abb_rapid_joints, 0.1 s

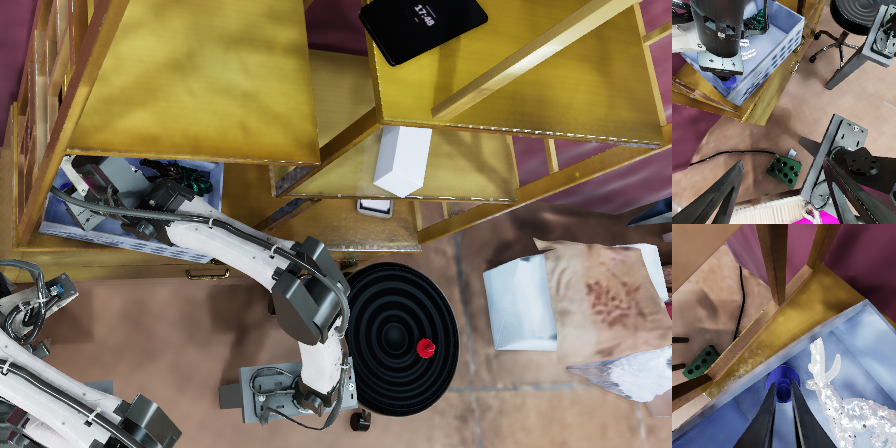R joints 48 125 91 -27 5 7, 359 169 47, 38 33 -86, 65 -76 0, 14. L joints 52 69 57 -95 33 119, 142 255 172, 27 -53 -81, -88 -47 1, 79. Camera 4 344 1217, 22 -47 -85, -11 -88 46
T_ROB_R: MoveAbsJ [48.4,125.2,91.4,-26.9,4.7,6.7], vmax, fine, tool0;
T_ROB_R: g_MoveTo 13.7;
T_ROB_L: MoveAbsJ [51.6,69.3,57.0,-95.1,32.5,118.8], vmax, fine, tool0;
T_ROB_L: g_MoveTo 79.1;

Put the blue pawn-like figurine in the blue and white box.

T_ROB_R: MoveAbsJ [47.5,127.8,93.6,-25.6,4.2,5.8], vmax, fine, tool0;
T_ROB_R: g_MoveTo 7.4;
T_ROB_L: g_MoveTo 79.3;
